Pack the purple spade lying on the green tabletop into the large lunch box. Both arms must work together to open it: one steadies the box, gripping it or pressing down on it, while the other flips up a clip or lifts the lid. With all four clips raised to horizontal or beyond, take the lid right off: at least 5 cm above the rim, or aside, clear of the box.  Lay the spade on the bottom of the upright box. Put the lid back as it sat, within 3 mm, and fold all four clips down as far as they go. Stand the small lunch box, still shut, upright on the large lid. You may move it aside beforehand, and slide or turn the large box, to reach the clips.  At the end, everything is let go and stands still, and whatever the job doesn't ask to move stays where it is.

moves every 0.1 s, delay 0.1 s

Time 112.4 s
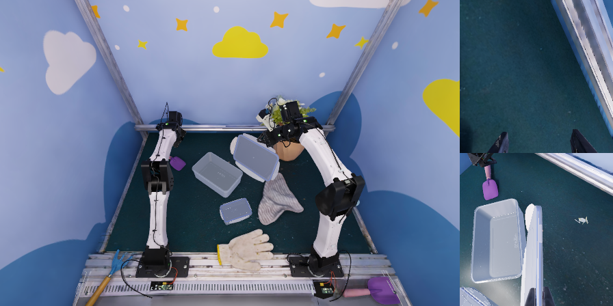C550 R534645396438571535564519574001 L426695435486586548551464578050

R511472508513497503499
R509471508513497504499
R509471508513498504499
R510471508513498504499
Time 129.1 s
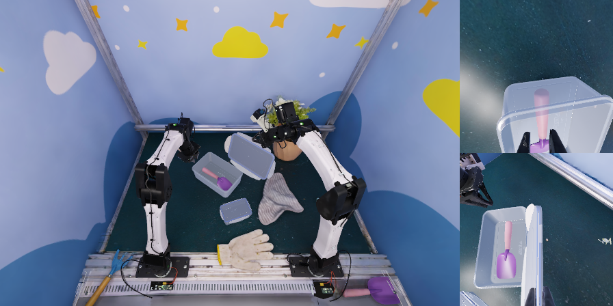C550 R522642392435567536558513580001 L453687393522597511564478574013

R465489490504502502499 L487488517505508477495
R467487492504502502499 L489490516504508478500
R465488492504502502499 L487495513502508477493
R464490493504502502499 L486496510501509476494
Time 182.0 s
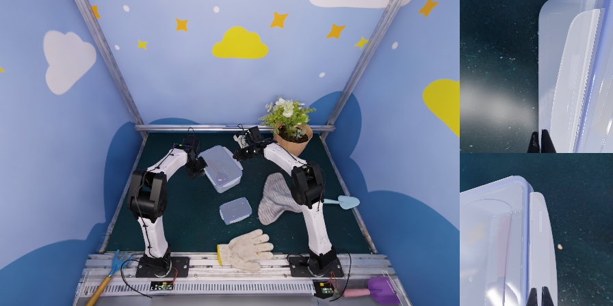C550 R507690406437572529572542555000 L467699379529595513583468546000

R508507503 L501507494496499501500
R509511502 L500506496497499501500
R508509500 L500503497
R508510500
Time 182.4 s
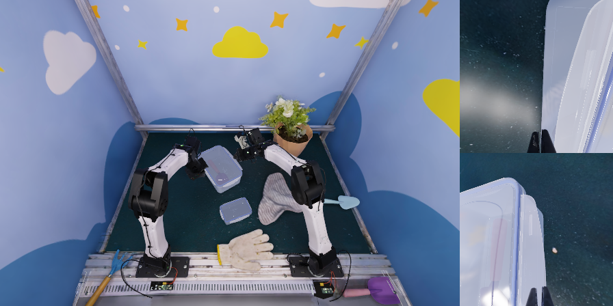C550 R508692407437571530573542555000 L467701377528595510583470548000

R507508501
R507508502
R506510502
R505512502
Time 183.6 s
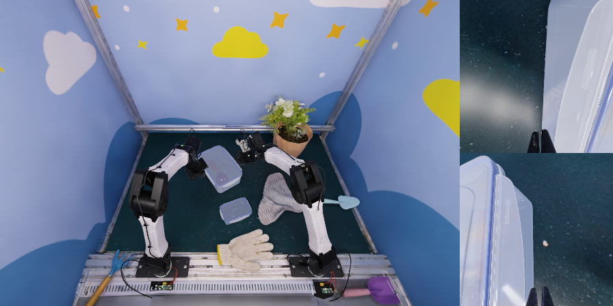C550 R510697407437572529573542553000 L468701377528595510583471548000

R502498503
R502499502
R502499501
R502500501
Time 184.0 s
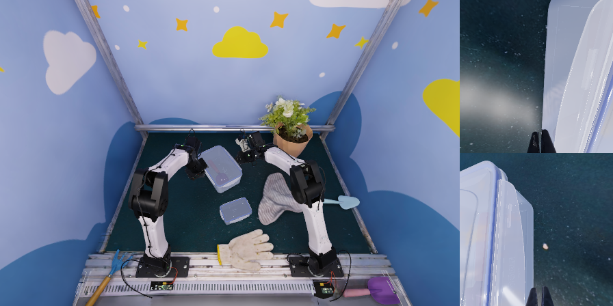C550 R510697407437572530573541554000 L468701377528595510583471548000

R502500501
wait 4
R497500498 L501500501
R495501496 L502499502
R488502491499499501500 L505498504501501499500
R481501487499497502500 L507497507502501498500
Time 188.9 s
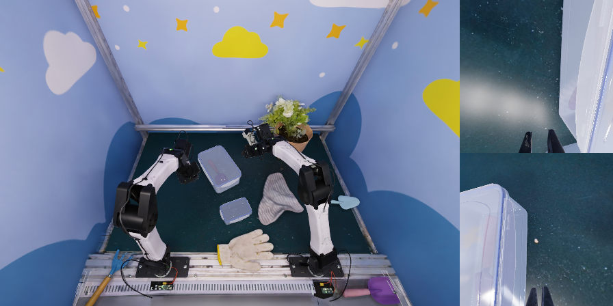C550 R519686404440574531576539552000 L461694366527596512589470536014

R516476461501498503500 L512496493514517498507
R516473465504498504500 L512494495515518498507
R515473467505498504500 L512495496515518498500
R508475479505498504500 L514496494516520498508
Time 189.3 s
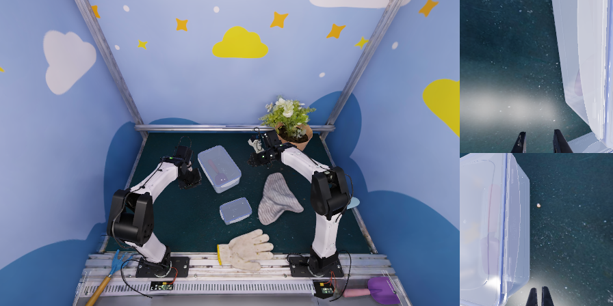C550 R527684391441575529576540551000 L463695360529594516593468519020

R500478491504498504500 L515498491517522498508
R496483499503498504500 L517497488518524498511
R496486498502498504500 L517496489520525498508
R496487498502498504500 L518496490520525497511
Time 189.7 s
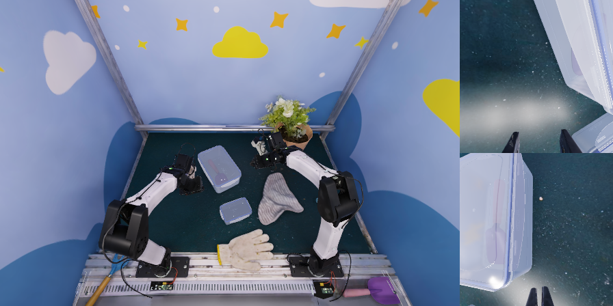C550 R528682389440574530576540552000 L466698353533592521594467496035

R496487498502498503500 L518496490520525497508
R497488498502499503500 L518496491521525497511
R498489499 L519495490521526497507
R498492499 L519495490521526497511
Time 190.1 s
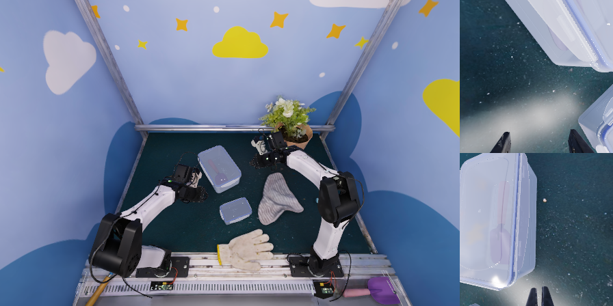C550 R527679389438572530574541554000 L469700347538589525590469470049

R499497500 L520494490521526497508
L519495489521526497511
L520495488521526497507
R500502500 L520494488521526497511
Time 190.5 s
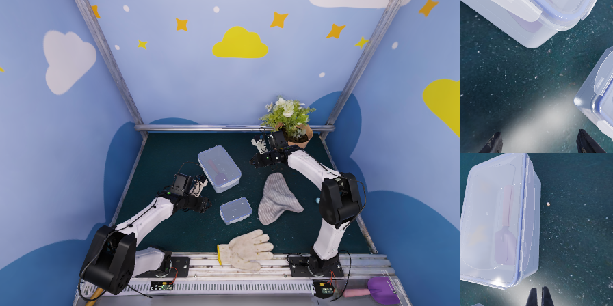C550 R527678389437571531573541554000 L472702340545585528581475446063

L520494487520526497508
L520494487520526497511
L520495486520526497508
L519495487519525497511
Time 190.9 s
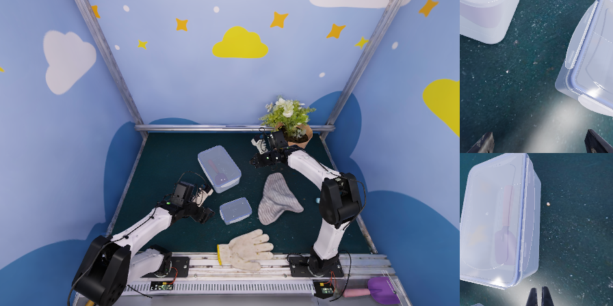C550 R527678389437571531573541554000 L476704334551581529565485426078

L517493489518522496508
R500502500 L516492493516519496500
L513491497513514496500
L513491499511512496507
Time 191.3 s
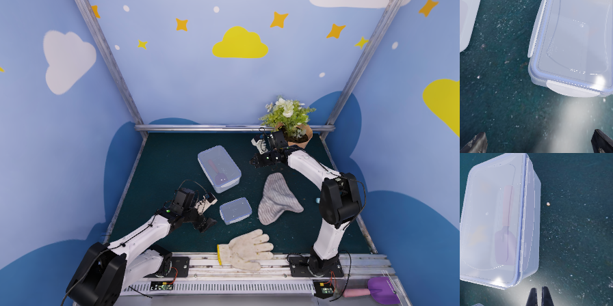C550 R527678389437571531573541554000 L479705329556578528551494414085

L512492498510511496507
L512493496510512496500
L511493496510512496500
L511493496510512496500
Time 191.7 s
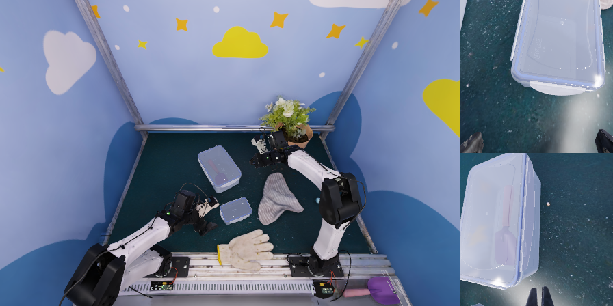C550 R527678389437571531573541554000 L480705327559576528544499410092

L511492497509510496500
L510491499507508496500
L508491502506506496500
L507491503505505496500
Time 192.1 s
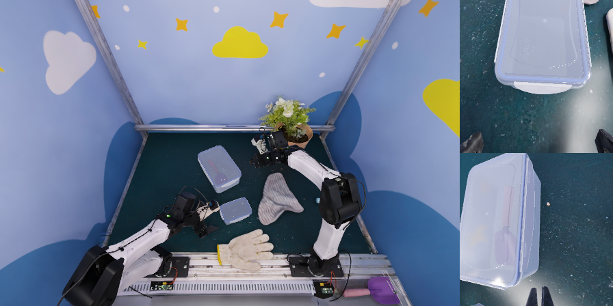C550 R527678389437571531573541554000 L481705326560575527539503408092

L507491503504504496500
L507492503504503496500
L506493503503502496500
L504494503502502497500
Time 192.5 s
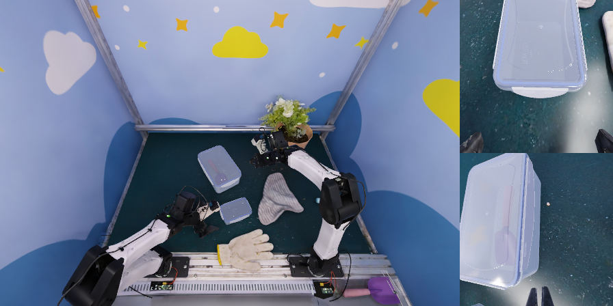C550 R527678389437571531573541554000 L483704327563573528536504407092

L502497501
hold
hold
hold
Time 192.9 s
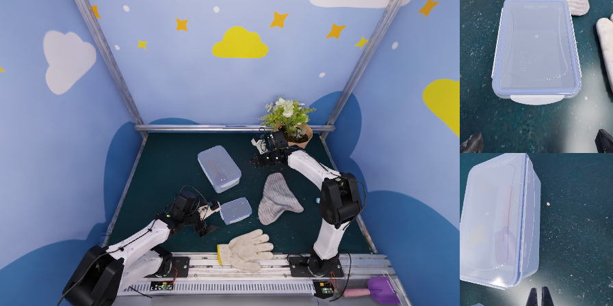C550 R527678389437571531573541554000 L484703326565571527534505406092

hold
L503511503
L507522504
L513526506
L517523508
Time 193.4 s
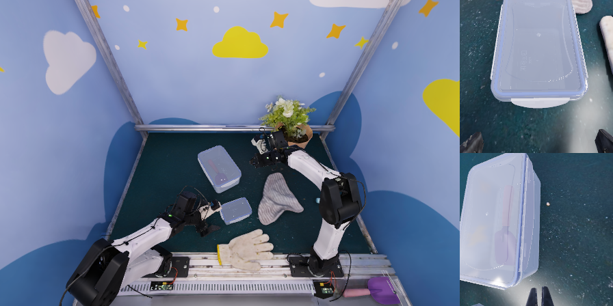C550 R527678389437572531573541554000 L485709326564573524533502406092

L522509514504497499500
L525500519505496498500
L525496520504495498500
L525495520503495499500
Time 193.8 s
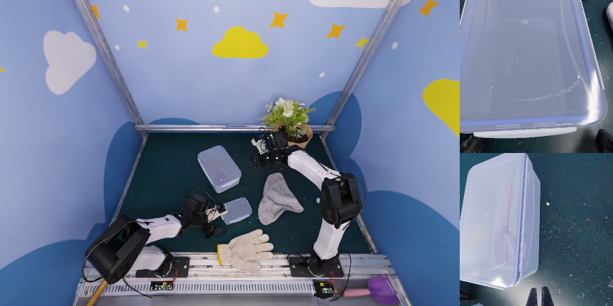C550 R527678389437572531574541554000 L492713328564573523531503405092

L518495517502495499500
L512495513502495499500
L506496510502495499460
L503498507501496500460
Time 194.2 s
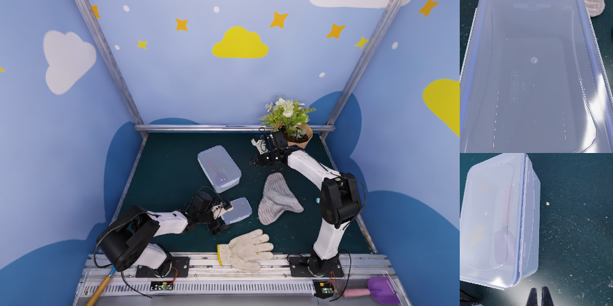C550 R527678389437572531574541554000 L496712331565572526533504406084

L502499506500496500460
L502498505500497500460
L502498505501497500460
L502489504
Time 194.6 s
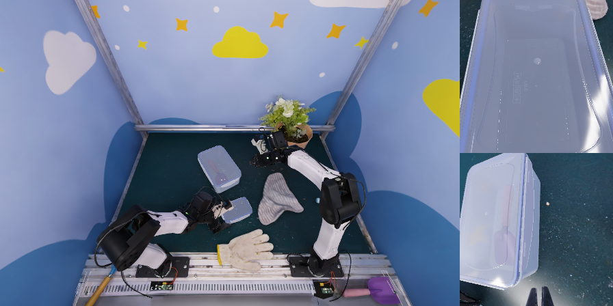C550 R527678389437572531574541554000 L497713332564572526534504406084

L502479503
L501458503
L500441501
L497436499
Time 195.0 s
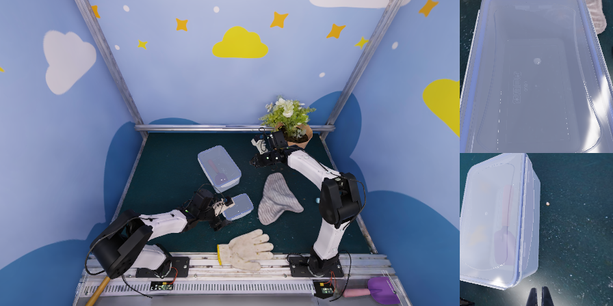C550 R527678389437572531574541554000 L498701334566569530536507407084

L493442496496500503490
L486462501493499506490
L481475508492499506490
L477490520492498506490
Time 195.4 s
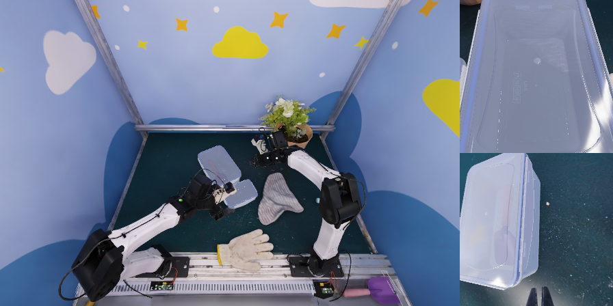C550 R527678389437572531574541554000 L498681339565568533539508408084

L478498525494500504490
L484503521495502503490
L486502523497503501490
L488497526499503500490
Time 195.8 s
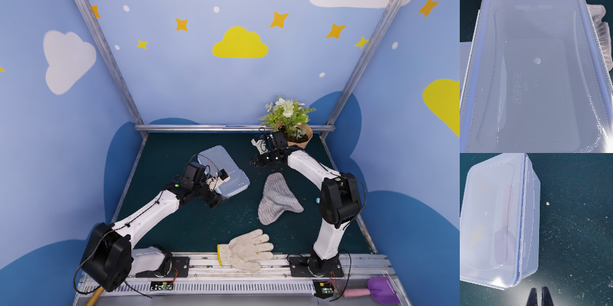C550 R527678389437572531574541554000 L491681349560573533543505410084

L488495528500503499490
L488494530501503499490
L488495530501503498490
L489495528500503498490
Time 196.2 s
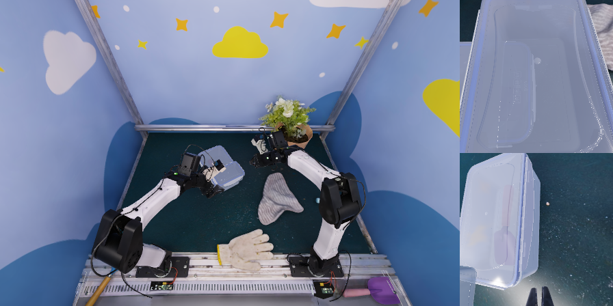C550 R527678389437572531574541554000 L486681362559573535546505411084

L489496529500502498490
L489495530
L489495528500502499490
L489496526
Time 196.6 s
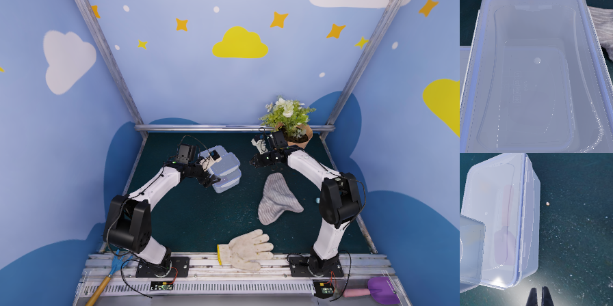C550 R527678389437572531574541554000 L482680374558572537549505413084

L491497520499502499490
L492497517499502498490
L493498513499502498490
L495498510499503498490
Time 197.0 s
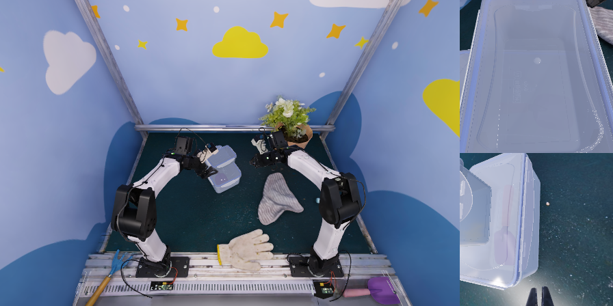C550 R527678389437572531574541554000 L478680382557572539551506414084

L498498505499503498490
L499500502499504498490
L499502500499503498490
L498503502499503498490
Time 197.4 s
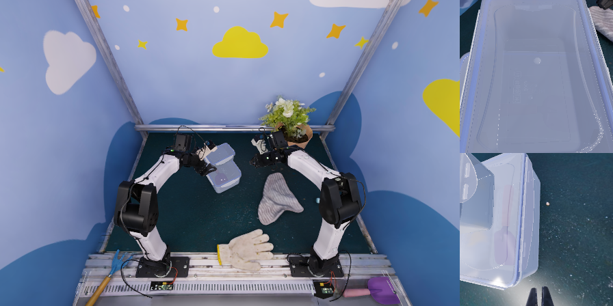C550 R527678389437572531574541554000 L477680385557572538551506414084

L498504503499503498490
L498503504500503498490
L499502504500503498490
L500499503501503498490
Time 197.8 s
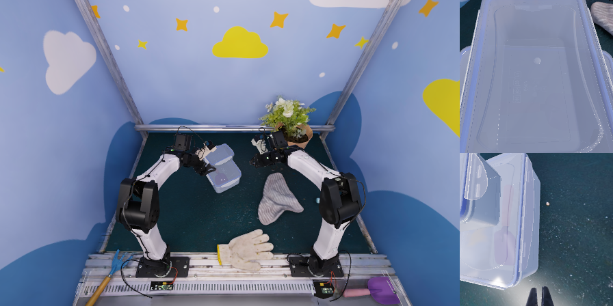C550 R527678389437572531574541554000 L476683386557574537551504414084

L501496502501503498490
L501495501501503498490
L501494500502503498490
L501496499501503498490
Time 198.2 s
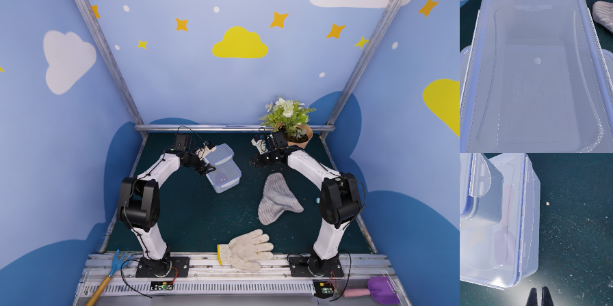C550 R527678389437572531574541554000 L476683387557573538551505414084

L501497499501503498490
L501497499500503498490
L501498499
hold
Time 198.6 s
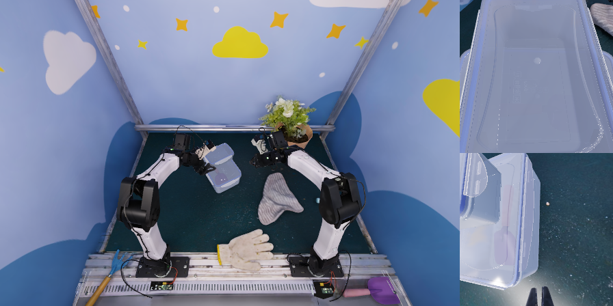C550 R527678389437572531574541554000 L476682388559572537549505413084

L500501497
L500502498
L499502498
hold
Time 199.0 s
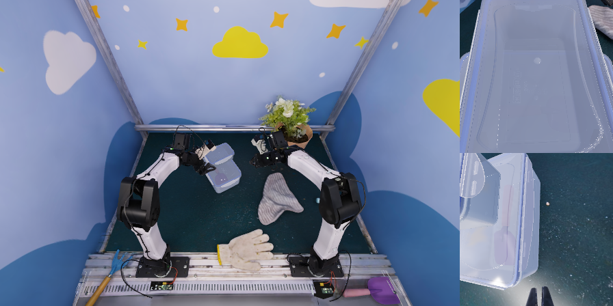C550 R527678389437572531574541554000 L477682387559572536548504413084

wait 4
L500505500
L500510501
L500514500
L500518500
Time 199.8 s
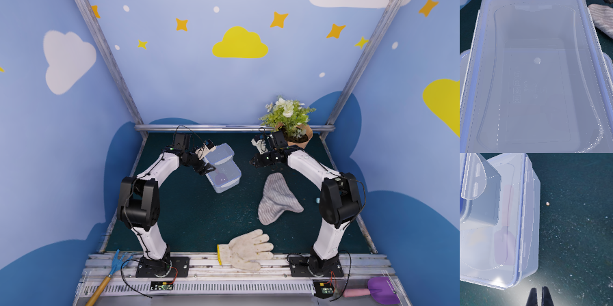C550 R527678389437572531574541554000 L476683387559572536548504413084

L500516499
L500514500
L500512501
L500513501
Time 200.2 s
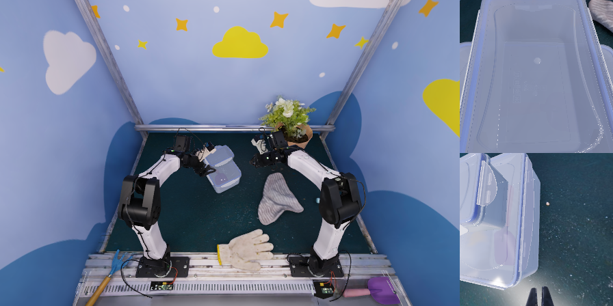C550 R527678389437572531574541554000 L476686387559572536548503413084

L500515500
L500515499
L500511499
L500508500
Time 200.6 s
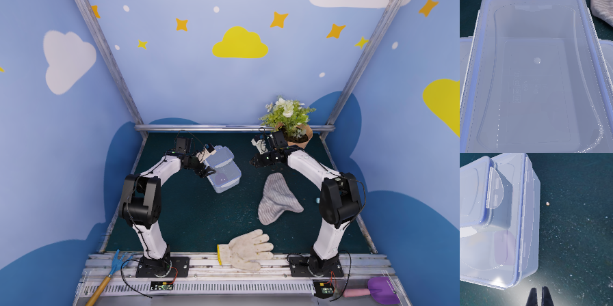C550 R527678389437572531574541554000 L476689387559572535548503413084

L500505500
L500506500
L500506499
L500506499
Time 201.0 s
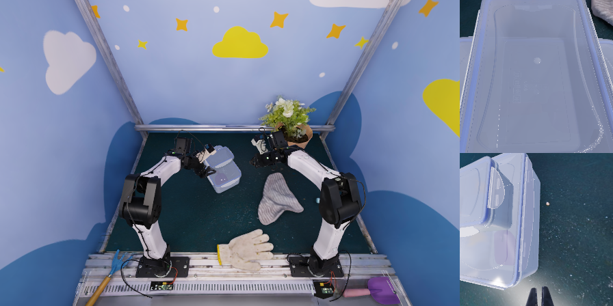C550 R527678389437572531574541554000 L476689387559572536548504413083

L500505499
L500503499
hold
hold
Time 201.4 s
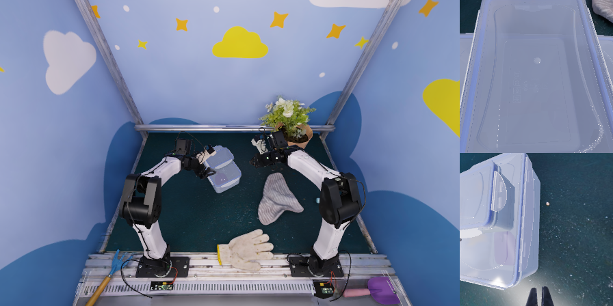C550 R527678389437572531574541554000 L476690387559572536548504413083

L500500500501499500514
L500500500500499500510
L500500500500500500509
hold
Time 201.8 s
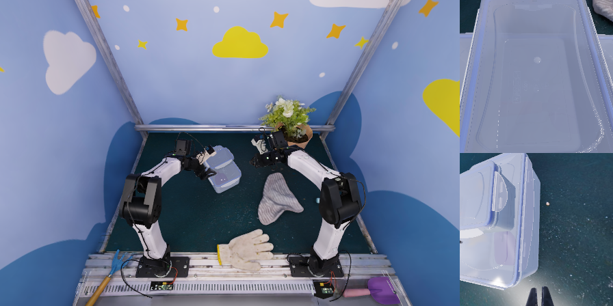C550 R527678389437572531574541554000 L476691387559572536548504413092

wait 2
L492498495
L483497490
L476495485
L474493480
L476482479
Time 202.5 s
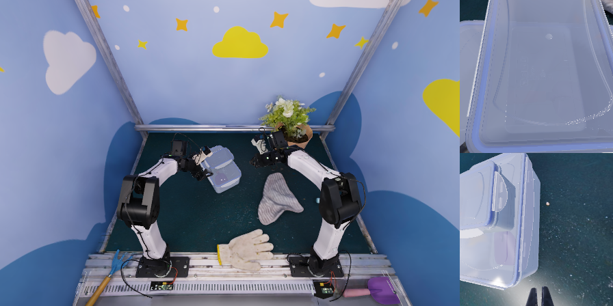C550 R527678389437572531574541554000 L470691385558572537551504414092

L478475478
L478465477
L478458477
L486465483
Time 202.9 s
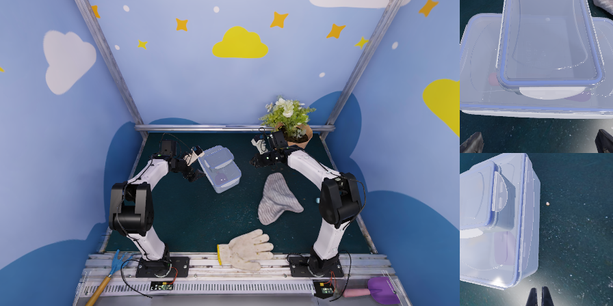C550 R527678389437572531574541554000 L461683381558572538551504414092

L495477487500503500500
L502491488499503500500
L502496491498502499500
L502495493
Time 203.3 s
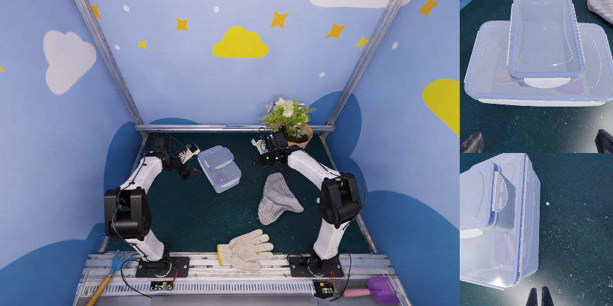C550 R527678389437572531574541554000 L459679379558572538550505414092

L502494494
L502494495
L501494497
L501496499
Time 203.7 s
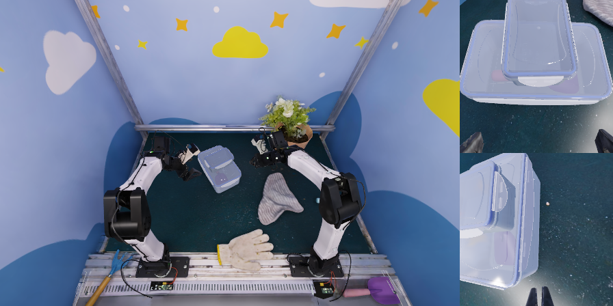C550 R527678389437572531574541554000 L460678378559572536549503413092

L501498500
hold
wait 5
R500500500500500500540
R500500500500500500540
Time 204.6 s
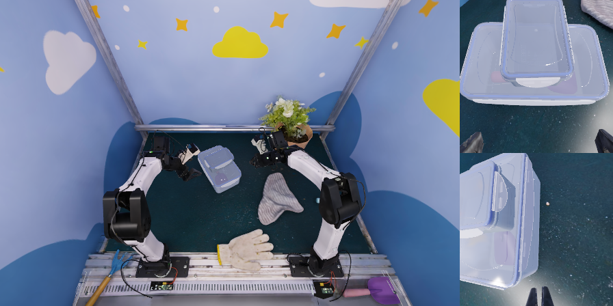C550 R527678389437572531574541554015 L460678377559572536549504413092

R500500500500500500540
R500500500500500500540
R500500500500500500540
R500500500500500500526
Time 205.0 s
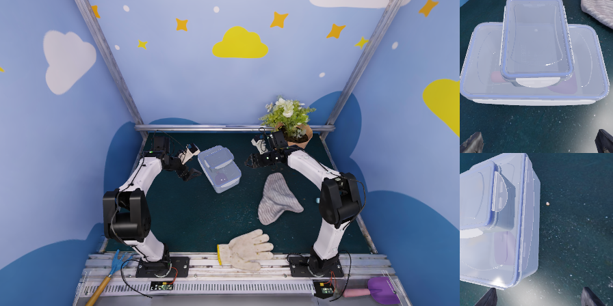C550 R527678389437572531574541554082 L460678377559572536549504413092

R500500500500500500510
hold
hold
hold
